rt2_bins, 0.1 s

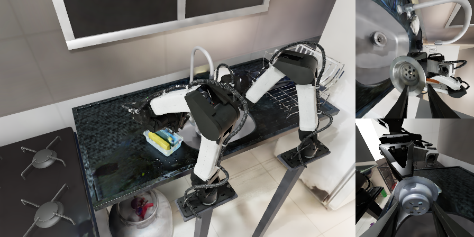R 282 133 136, -4 99 -11, 99 3 -10, 60. L 266 172 174, 33 -88 -32, 11 -31 95, 37. Camera -346 503 794, 66 -31 -69, -42 -91 0

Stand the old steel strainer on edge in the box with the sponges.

0 128 128 128 128 128 128 123 130 127 128 128 128 129 159
